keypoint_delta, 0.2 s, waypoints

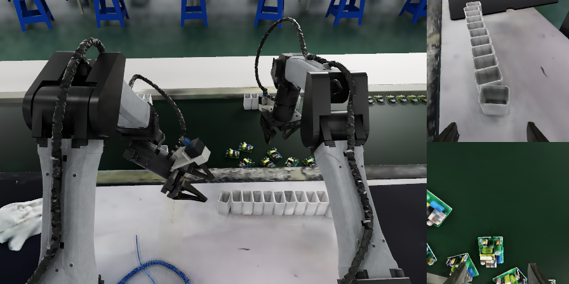R 183 539 647, -4 100 8, 93 1 36, 56. L -23 507 430, 85 47 -22, -26 2 -97, 63. Camera 573, -1 65 76, 100 1 0

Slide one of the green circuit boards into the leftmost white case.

R496508499506501491497501490 L504504497507487502503492494
